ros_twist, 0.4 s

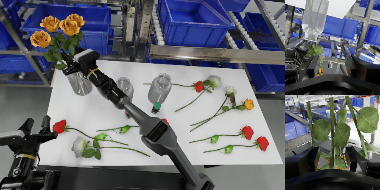R 467 261 278, 65 76 5, -76 64 13, 47. L 189 325 211, 96 13 -24, -18 96 -22, 48. Camera -2 15 845, 48 -9 -88, 5 -99 13

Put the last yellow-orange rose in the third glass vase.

right_twist: {linear: {x: 0.000, y: -0.001, z: 0.002}, angular: {x: 0.00, y: 0.00, z: 0.00}}
right_gripper: {position: 0.048}
left_twist: {linear: {x: 0.000, y: 0.000, z: 0.000}, angular: {x: 0.00, y: 0.00, z: 0.00}}
left_gripper: {position: 0.048}
